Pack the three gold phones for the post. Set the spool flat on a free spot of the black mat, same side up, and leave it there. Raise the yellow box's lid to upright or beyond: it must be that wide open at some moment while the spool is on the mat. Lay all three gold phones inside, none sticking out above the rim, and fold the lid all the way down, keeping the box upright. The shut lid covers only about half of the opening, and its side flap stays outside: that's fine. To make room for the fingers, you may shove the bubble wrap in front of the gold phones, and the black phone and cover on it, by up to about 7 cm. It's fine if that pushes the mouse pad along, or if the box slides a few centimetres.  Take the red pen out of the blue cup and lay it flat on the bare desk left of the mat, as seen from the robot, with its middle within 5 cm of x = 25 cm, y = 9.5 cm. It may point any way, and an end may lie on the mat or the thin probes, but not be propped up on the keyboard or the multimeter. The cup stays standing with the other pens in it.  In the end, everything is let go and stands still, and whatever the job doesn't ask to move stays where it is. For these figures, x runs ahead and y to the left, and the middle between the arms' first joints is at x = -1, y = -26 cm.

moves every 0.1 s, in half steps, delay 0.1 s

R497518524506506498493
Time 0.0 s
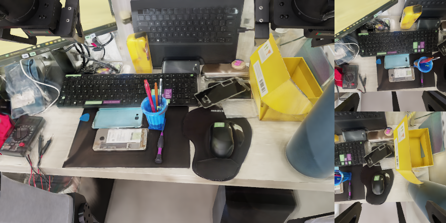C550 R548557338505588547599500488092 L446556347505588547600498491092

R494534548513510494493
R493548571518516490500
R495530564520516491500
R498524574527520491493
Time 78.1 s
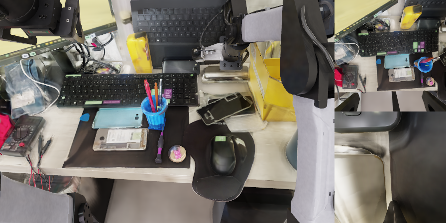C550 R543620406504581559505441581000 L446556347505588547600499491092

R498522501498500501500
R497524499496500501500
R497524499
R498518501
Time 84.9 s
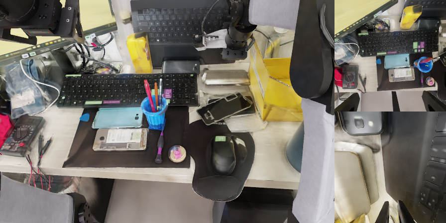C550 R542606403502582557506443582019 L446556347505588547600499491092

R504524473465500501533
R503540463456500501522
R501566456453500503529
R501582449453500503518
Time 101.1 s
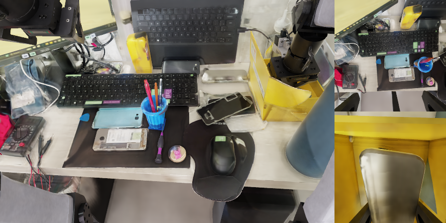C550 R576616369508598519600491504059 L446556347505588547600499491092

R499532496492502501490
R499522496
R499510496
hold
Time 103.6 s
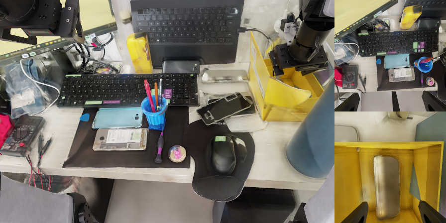C550 R577602371513594532599486501072 L446556347505588547600499491092

R480358498516458484484
R473362496513450483484
R455376496513446481484
R440390496512446479484
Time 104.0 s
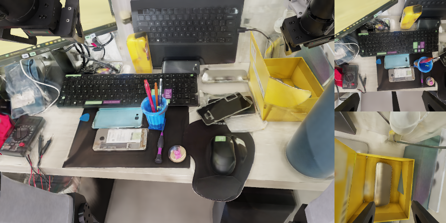C550 R576583372514589543596478515050 L446556347505588547600499491092

R418418501508444479484
R411438505507446477484
R411454510507450475484
R416460512509454474485
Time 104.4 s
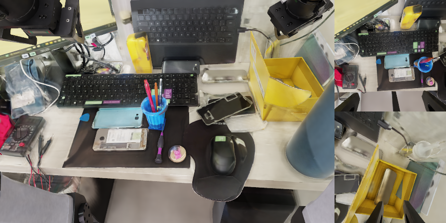C550 R563575373509587549586468540027 L446556347505588547600499491092

R440460511510466478492
R445466518512466477490
R443470526514464477492
R439488540513456475492
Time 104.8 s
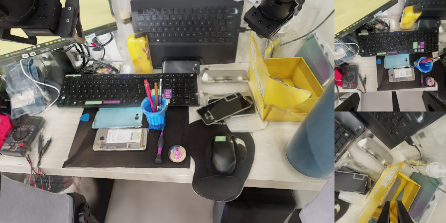C550 R551574374508586550573461556009 L446556347505588547600499491092

R442508554513452475494
R465536568511456475500
R483564573509460476500
R492574568506464479500
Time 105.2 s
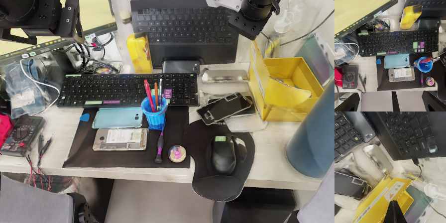C550 R543577378506584554555452569000 L446556347505588547600499491092

R497576568507464481500
R498568572510462484500
R498572574510462484500
R500576573510462486500
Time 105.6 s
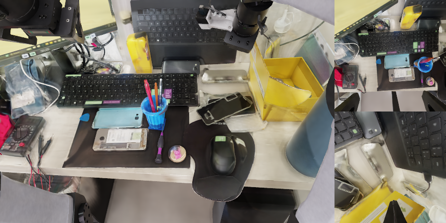C550 R542589385506584553537448577000 L446556347505588547600499491092

R498578572509460489500
R495578569507460489500
R492552555508468493500
R492548549507474496500
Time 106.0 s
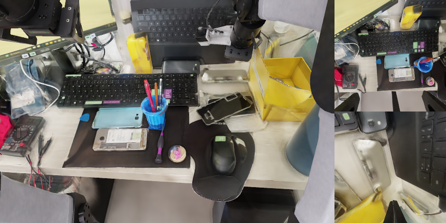C550 R544602392505584554521447582000 L446556347505588547600499491092

R491544543506478498500
R493548542504480499500
R496550539500482500500
R496530533503486501500
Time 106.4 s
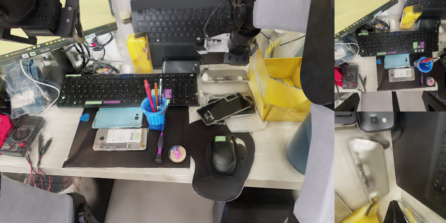C550 R543609396503584553512447584000 L446556347505588547600499491092

R493518532503490503500
R492508534506492504500
R490510535506492504500
R490512535504494507500
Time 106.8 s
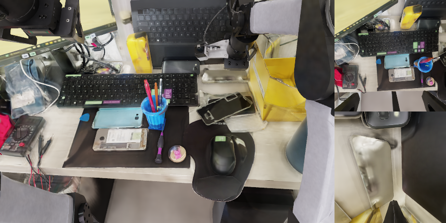C550 R544615397503586551509449586000 L446556347505588547600499491092

R490510535504494507500
R491508537504494507500
R492508534504494507500
R493504530504494507500
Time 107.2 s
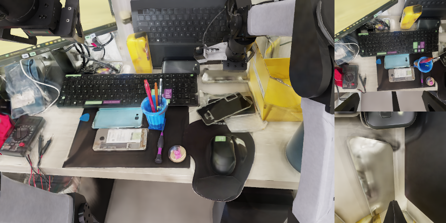C550 R543617398503587550508450586000 L446556347505588547600499491092

R493502525506494504500
R493496525506496506500
R494496527506496506500
R494496527506496506500
R494496527506496506500
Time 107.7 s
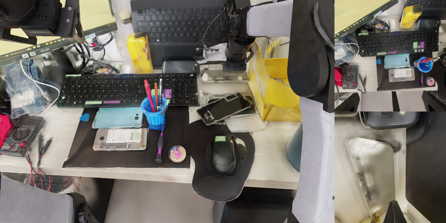C550 R543618398503587549508451587000 L446556347505588547600499491092

R497496522506496504500
R496496514503496503500
R496496508
R497498505
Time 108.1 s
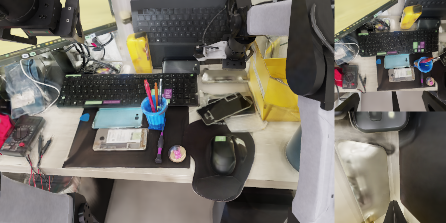C550 R543618401500586551508449586000 L446556347505588547600499491092

hold
hold
hold
hold
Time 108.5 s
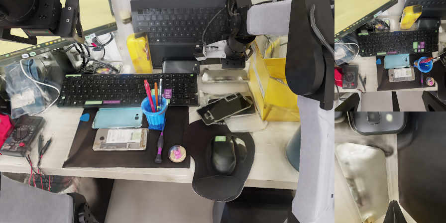C550 R542618401499586551507449586000 L446556347505588547600499491092

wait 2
R499516511504500499500
R498530520
R498532520504502501500
R499532517504502501500
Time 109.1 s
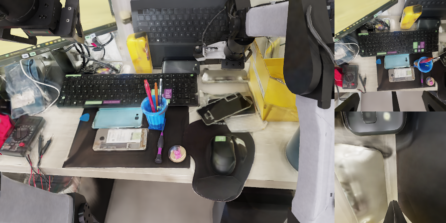C550 R542620403499585552507448585000 L446556347505588547600499491092

R498520520506502500500
R498516520508502499500
R498516513
R500516506
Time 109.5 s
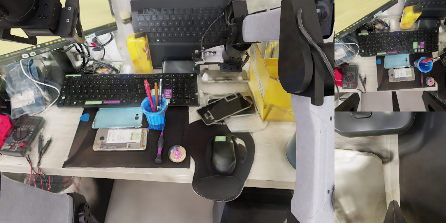C550 R542624406499584554508446584000 L446556347505588547600499491092

R501516502500502500500
R499520498
R501526496496502499500
R501524496
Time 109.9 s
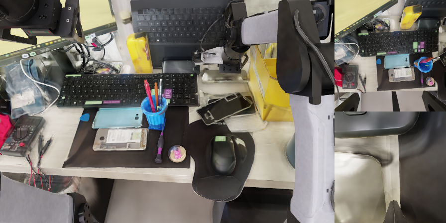C550 R542626406499584554508446584000 L446556347505588547600499491092

R501518496
R499508498
R501506497
R501506496
R501506496
R501508496
R501508496
R501508496
R501508496
R501508496
R501508496
R501508496
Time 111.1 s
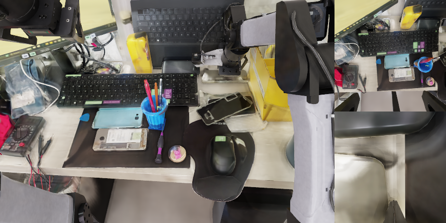C550 R542628406499584554508447584000 L446556347505588547600499491092

R501506496
R500502487491500499500
R500498481485500500500
R499498471479498500500
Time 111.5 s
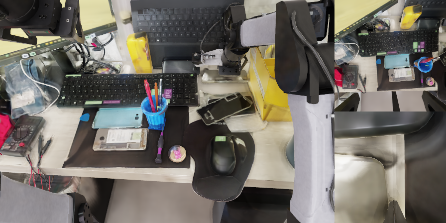C550 R542628406499584554508447584000 L446556347505588547600499491092

R497496465475498502500
R497496463475498502500
R496498461475498502500
R496498461475498502500
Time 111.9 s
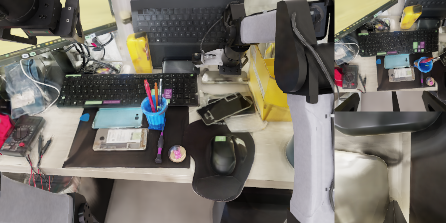C550 R542627404500587549508452587000 L446556347505588547600499491092

R494500460476496503500
R493502458476496503500
R494500460476496503500
R493500464480496504500
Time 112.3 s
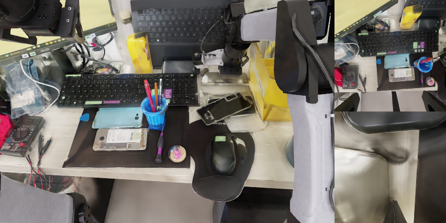C550 R542628402500590544508456589000 L446556347505588547600499491092

R493498471482496504500
R490496476485496505500
R491496478487496504500
R491496480487498504500
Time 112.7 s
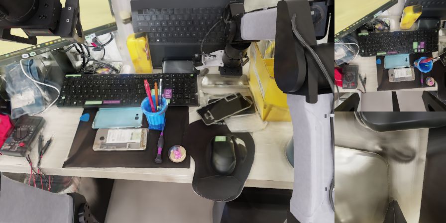C550 R542628401500591542508459591000 L446556347505588547600499491092

R491494480489498504500
R492496482489498504500
R495496485492498502500
R498498488494498502500
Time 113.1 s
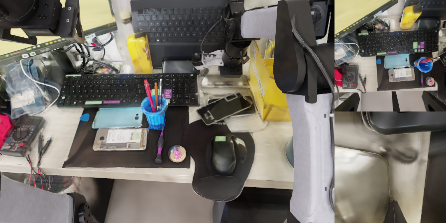C550 R542628400499592539508462592000 L446556347505588547600499491092

R499500492
R501498496
hold
R500496500
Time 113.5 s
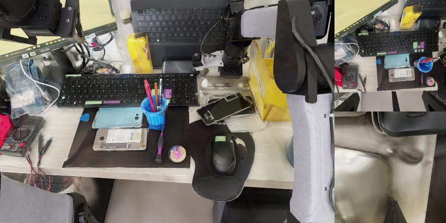C550 R541628398498593536508464593000 L446556347505588547600499491092

R501496502
R501496502
R501496502
R501496502
R501496502
R501496502
R501496502
R501498497500500500500
R499498492498500501500
R499498492
R499498492
R499498492
R499498492
R499498492
R499498492
R499498492
R499498492
R500498494
R500498494
R501496496
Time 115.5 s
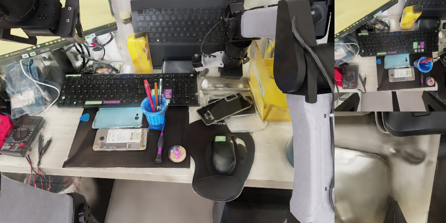C550 R541628397497594535508465593000 L446556347505588547600499491092

R499496498
R500494500
R499494503
R501494502
R499494503
R501494504
R499496504
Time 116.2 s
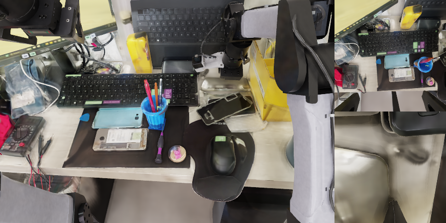C550 R541628397497594534508466594000 L446556347505588547600499491092

R499496504
R499496504
R500450513513500500500
R500402519523500499500
R500378521527500500515
R502376518527500500515
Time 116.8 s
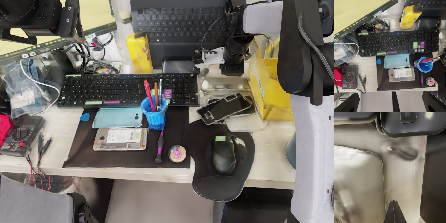C550 R541621397497592539508461592002 L446556347505588547600499491092

R492430502506500498530
R482480491484500497519
R475508481470500497528
R468526472461498496519
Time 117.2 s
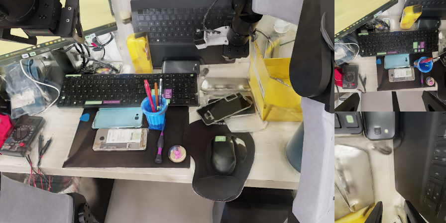C550 R540605398496589545508455589037 L446556347505588547600499491092

R478560459456500495518
R491578452455504496508
R502578455461506496500
R502560474472506496500
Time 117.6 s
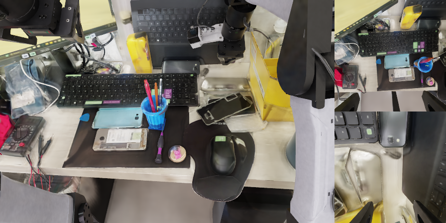C550 R537605393496595532506468595058 L446556347505588547600499491092

R501550483478504497509
R499546490482504497509
R499548490482504497505
R498552488480504498500
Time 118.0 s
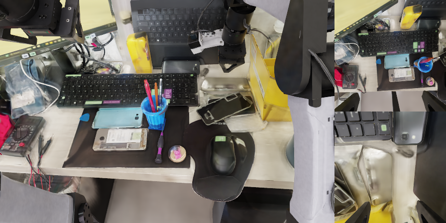C550 R538608390497597525507476597066 L446556347505588547600499491092

R498554488480504498500
R499552490482504497500
R498546494485504499500
R497542497487502498500
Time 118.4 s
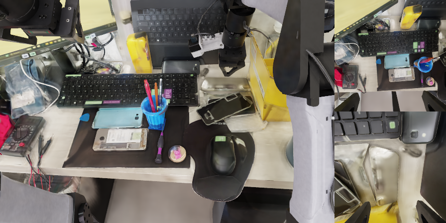C550 R538610388498598520507480598066 L446556347505588547600499491092

R498542501489502497500
R497542503489502499500
R497540503491502499500
R497540503491502499500
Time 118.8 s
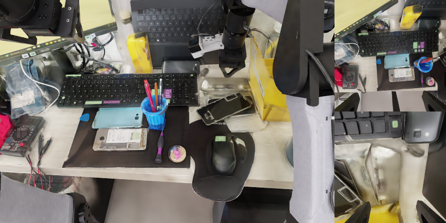C550 R538610387498598519507481598066 L446556347505588547600499491092

R496536501491502499500
R496524501493502498500
R498510501
hold
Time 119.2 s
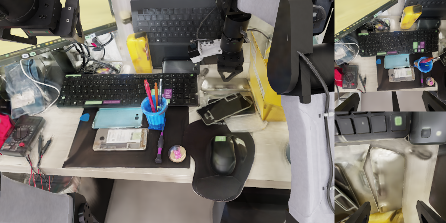C550 R538615388499599515508485599066 L446556347505588547600499491092

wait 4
R501514508
R499530517502498499500
R499544515499498498500
R500550513497498499500
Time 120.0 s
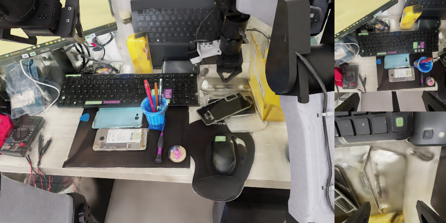C550 R537617387499599513508487599066 L446556347505588547600499491092

R499546511497498499500
R500530513
R500526513
R498524513504498499500
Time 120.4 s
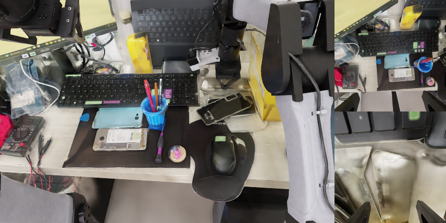C550 R537622386500600509508492599066 L446556347505588547600499491092

R500528513502498499500
R501532508
R500534506497498499500
R500532506
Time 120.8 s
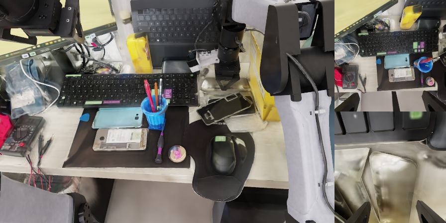C550 R537624387500600508508492599066 L446556347505588547600499491092

R501528508
R501520508
R501516510
R501516510
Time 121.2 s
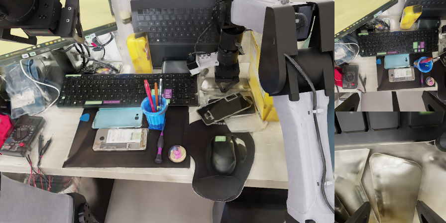C550 R537626386500600506508494599066 L446556347505588547600499491092

R499514511
R501516510
R501514508
R501514504
R501510497
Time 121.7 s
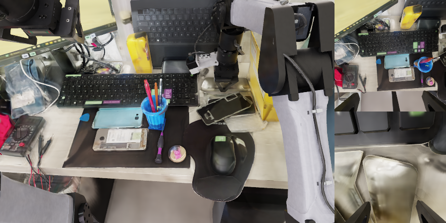C550 R537627388500600509508492599066 L446556347505588547600499491092

R503508495
R503504495
hold
hold
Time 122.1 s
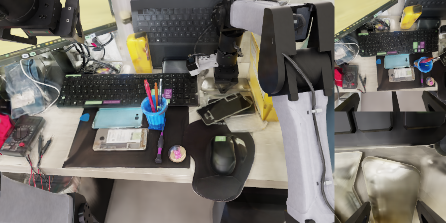C550 R537628388500600508507492599066 L446556347505588547600499491092

hold
R502498499499500498492
R502498499499500498492
R502498499499500498484
R501498497499500498484
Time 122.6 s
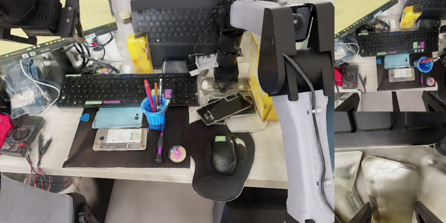C550 R537628388500600508507492599060 L446556347505588547600499491092

R502498499500500500484
R499498498498500501492
R499498498498500501492
R492452507511498501492
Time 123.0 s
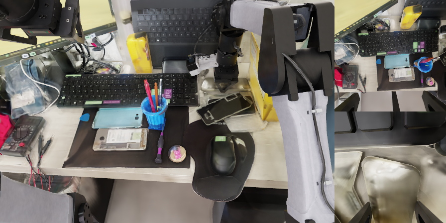C550 R537628388500600508507492599060 L446556347505588547600499491092

R483404514521496502490
R467378515528492502490
R452352515535488504490
R461360515531490505490
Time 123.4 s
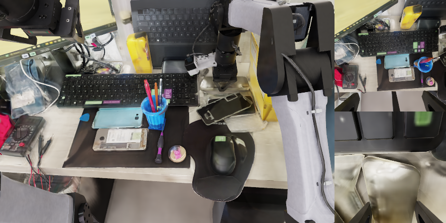C550 R535625388501599510505489599060 L446556347505588547600499491092

R453348511534490508490
R433342507535486512490
R442362504531488511490
R465358494529508512490
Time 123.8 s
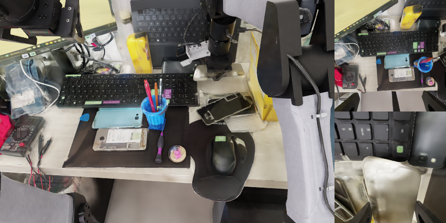C550 R529614388500598520498480598060 L446556347505588547600499491092

R491358486526530515490
R503354476524544515490
R508348472524554517490
R511348469524558515490
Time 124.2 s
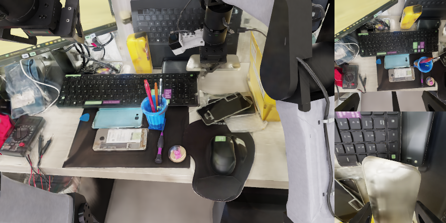C550 R525603386499597525508475597059 L446556347505588547600499491092

R511352467524558515490
R512356467524558515490
R518360463524560515490
R524372469522560516490
